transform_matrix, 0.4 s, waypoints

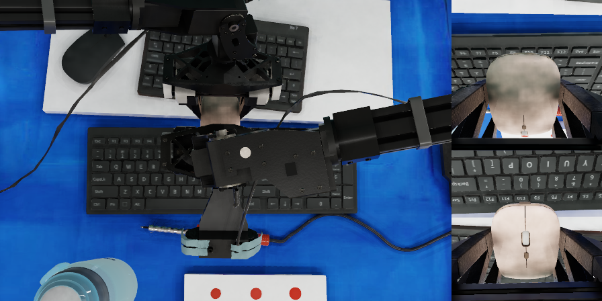R -21 -6 108, 26 0 -97, 0 100 0, 53. L 36 -6 102, -26 -1 -97, 0 -100 1, 52. Camera -159 17 764, 20 -5 -98, 1 -100 5
right matrix: -0.966 -0.001 0.257 -0.021 -0.001 1.000 -0.001 -0.006 -0.257 -0.001 -0.966 0.108; gripper: 0.053
left matrix: 0.966 0.005 -0.259 0.036 0.003 -1.000 -0.009 -0.006 -0.259 0.008 -0.966 0.102; gripper: 0.052

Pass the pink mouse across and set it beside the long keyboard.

right matrix: -0.967 0.004 0.256 -0.019 0.002 1.000 -0.011 -0.007 -0.256 -0.011 -0.967 0.106; gripper: 0.037
left matrix: 0.965 -0.004 -0.261 0.035 -0.006 -1.000 -0.007 -0.006 -0.261 0.008 -0.965 0.103; gripper: 0.062
